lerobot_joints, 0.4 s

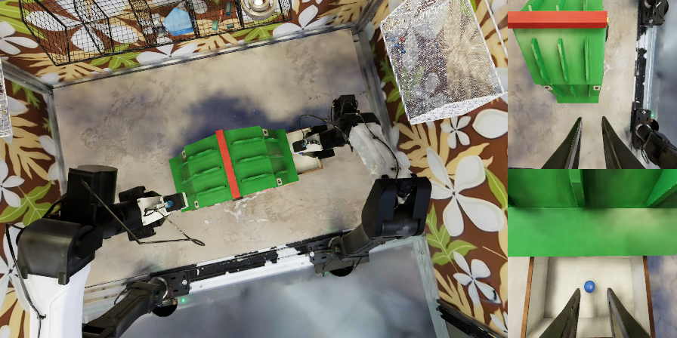R joints -10 114 74 -54 -33 -104, 344 -264 39, 0 55 -83, 100 4 2, 34. L joints -21 91 104 -92 23 64, 252 137 283, 3 -42 -90, -100 -6 -1, 27. Camera 248 -70 867, 8 -2 -100, -21 -98 0
{"right_j1.pos": -9.8, "right_j2.pos": 114.3, "right_j3.pos": 73.6, "right_j4.pos": -54.5, "right_j5.pos": -33.3, "right_j6.pos": -103.6, "right_grip.pos": 37, "left_j1.pos": -21.0, "left_j2.pos": 90.8, "left_j3.pos": 104.5, "left_j4.pos": -92.2, "left_j5.pos": 23.5, "left_j6.pos": 63.6, "left_grip.pos": 29}

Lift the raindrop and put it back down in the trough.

{"right_j1.pos": -8.7, "right_j2.pos": 115.6, "right_j3.pos": 71.4, "right_j4.pos": -51.3, "right_j5.pos": -31.9, "right_j6.pos": -102.7, "right_grip.pos": 37, "left_j1.pos": -21.0, "left_j2.pos": 90.8, "left_j3.pos": 104.5, "left_j4.pos": -92.2, "left_j5.pos": 23.5, "left_j6.pos": 63.6, "left_grip.pos": 30}
